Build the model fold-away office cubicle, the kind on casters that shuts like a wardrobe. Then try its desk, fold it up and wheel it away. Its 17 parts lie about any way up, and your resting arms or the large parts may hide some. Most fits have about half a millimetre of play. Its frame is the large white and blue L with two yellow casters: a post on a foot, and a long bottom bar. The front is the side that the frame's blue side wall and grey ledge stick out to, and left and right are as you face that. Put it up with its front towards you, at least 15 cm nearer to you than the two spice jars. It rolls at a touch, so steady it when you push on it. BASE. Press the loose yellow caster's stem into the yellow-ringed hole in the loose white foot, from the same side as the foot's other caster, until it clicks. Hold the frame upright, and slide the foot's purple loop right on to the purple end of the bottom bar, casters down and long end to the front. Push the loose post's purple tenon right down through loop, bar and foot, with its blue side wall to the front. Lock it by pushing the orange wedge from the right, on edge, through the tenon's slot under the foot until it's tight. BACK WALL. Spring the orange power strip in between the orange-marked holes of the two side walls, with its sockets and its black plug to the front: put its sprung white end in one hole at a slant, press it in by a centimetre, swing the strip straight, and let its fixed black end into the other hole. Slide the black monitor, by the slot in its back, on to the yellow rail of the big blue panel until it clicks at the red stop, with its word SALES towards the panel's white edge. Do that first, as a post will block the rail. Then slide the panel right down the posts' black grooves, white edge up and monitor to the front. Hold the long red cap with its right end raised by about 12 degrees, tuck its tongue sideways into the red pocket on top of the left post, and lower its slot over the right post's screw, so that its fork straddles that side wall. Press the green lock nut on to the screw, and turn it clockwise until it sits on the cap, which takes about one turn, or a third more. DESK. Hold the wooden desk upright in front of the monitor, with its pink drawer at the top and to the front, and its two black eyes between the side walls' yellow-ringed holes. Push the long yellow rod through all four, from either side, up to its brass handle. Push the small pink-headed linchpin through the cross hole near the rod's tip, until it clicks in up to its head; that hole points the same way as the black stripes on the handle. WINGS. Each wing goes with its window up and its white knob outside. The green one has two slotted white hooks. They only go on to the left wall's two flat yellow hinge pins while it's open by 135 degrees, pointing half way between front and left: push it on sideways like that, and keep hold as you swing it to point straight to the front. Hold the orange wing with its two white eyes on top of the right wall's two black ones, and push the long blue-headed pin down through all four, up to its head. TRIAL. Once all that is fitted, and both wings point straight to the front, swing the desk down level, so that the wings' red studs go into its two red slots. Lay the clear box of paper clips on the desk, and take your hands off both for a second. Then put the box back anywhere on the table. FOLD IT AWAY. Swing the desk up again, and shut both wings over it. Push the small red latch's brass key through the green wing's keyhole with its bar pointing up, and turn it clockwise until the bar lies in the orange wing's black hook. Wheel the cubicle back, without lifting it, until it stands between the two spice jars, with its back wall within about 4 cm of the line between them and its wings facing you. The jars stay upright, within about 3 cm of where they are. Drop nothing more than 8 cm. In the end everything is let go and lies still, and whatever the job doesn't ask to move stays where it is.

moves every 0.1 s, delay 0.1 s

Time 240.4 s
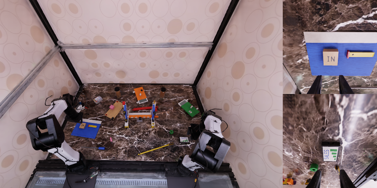C551 R575706323474597500501500400043 L381703347500600501599500486042

R491523502500501501517 L500527499500500499513
R494522507 L501525500
R496520510 L500519504
R497519509 L500515504
